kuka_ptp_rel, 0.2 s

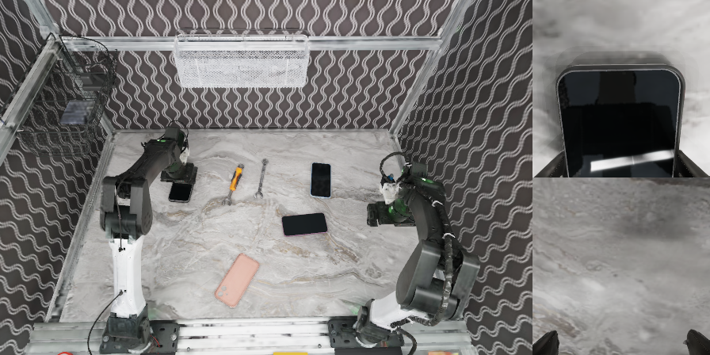R joints -19 89 67 -59 -3 -19, 288 -395 104, 15 0 -99, 0 -100 0, 90. L joints -6 134 108 -51 0 0, 502 253 15, 21 -2 -98, -10 -99 0, 75. Camera -101 -9 935, 55 -3 -83, -2 -100 2

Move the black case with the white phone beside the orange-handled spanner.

R: GRIP(90.8)
L: PTP_REL {A1 -0.01, A2 -0.02, A3 -0.07, A4 0.03, A5 -0.05, A6 -0.21}
L: GRIP(63.8)
